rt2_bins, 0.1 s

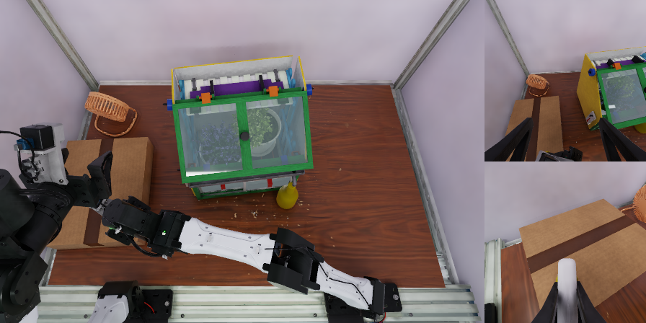R 208 343 152, 34 77 -54, 91 -42 -1, 19. L 244 291 411, 91 -9 -40, -10 -99 0, 79. Camera 9 11 875, 42 0 -91, -2 -100 -1

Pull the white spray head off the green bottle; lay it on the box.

0 128 128 127 128 128 128 255 128 128 128 128 128 128 34
